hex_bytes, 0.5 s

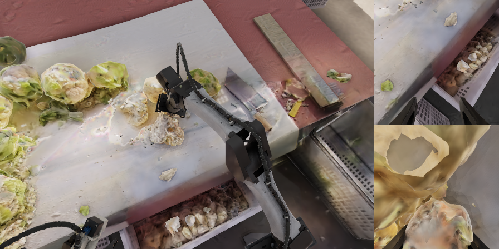R -70 713 422, -32 91 26, 94 35 -7, 66. L -209 619 -17, 28 77 58, 90 0 -44, 57. Camera 746, 1 89 45, 100 -1 0

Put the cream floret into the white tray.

8D197458E80E7FD7FA591800800800800800800624
